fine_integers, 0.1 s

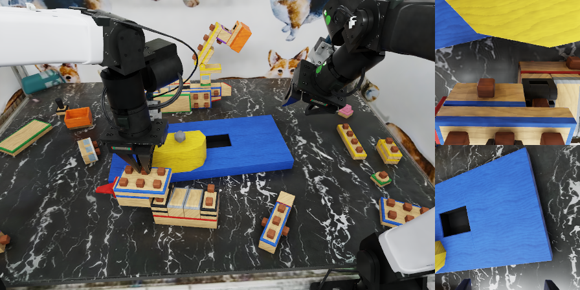R 323 -230 176, 46 29 -84, -11 -92 -38, 51. L 219 84 119, -4 -2 -100, -14 -99 2, 13. Camera -158 -35 505, 74 -4 -67, -6 -100 0
32333,-23007,17615,-26992,2846,-6234,5088,21852,8412,11897,31114,-2138,-632,1326

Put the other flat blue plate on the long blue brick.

32328,-23002,17621,-26985,2818,-6251,5164,21790,8455,11279,31244,-2103,-488,0
